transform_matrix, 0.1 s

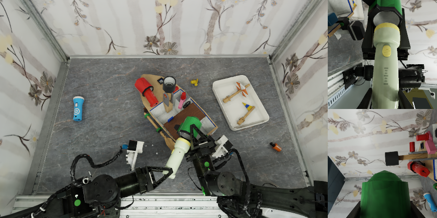R 223 -50 256, 95 28 11, 6 17 -98, 56. L 93 27 260, 31 -94 -14, -8 -17 98, 36. Camera 2 36 858, 45 0 -89, 0 -100 0
right matrix: 0.294 0.064 0.954 0.223 -0.945 0.169 0.280 -0.050 -0.143 -0.984 0.110 0.256; gripper: 0.056
left matrix: 0.948 -0.077 0.310 0.093 0.294 -0.167 -0.941 0.027 0.124 0.983 -0.136 0.260; gripper: 0.036

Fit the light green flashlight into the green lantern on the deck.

right matrix: 0.292 0.065 0.954 0.223 -0.947 0.161 0.279 -0.050 -0.135 -0.985 0.108 0.256; gripper: 0.016
left matrix: 0.939 -0.070 0.335 0.104 0.318 -0.188 -0.929 0.023 0.128 0.980 -0.155 0.260; gripper: 0.000
